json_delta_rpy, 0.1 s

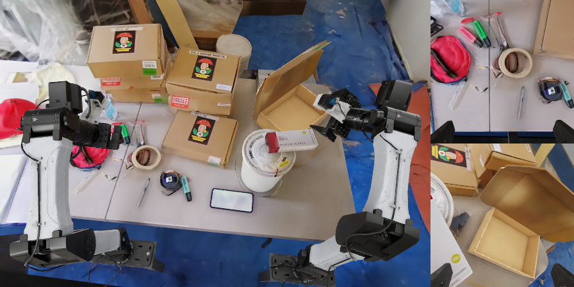R 405 -290 324, 60 54 -59, 80 -36 48, 95. L 272 346 290, 42 1 -91, -1 -100 -2, 95. Camera -81 -5 916, 50 3 -86, 9 -100 2

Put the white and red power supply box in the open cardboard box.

{"right": {"position": {"x": -8.3, "y": 2.2, "z": 1.2}, "rotation": {"roll": -1.6, "pitch": -1.3, "yaw": 3.3}}}
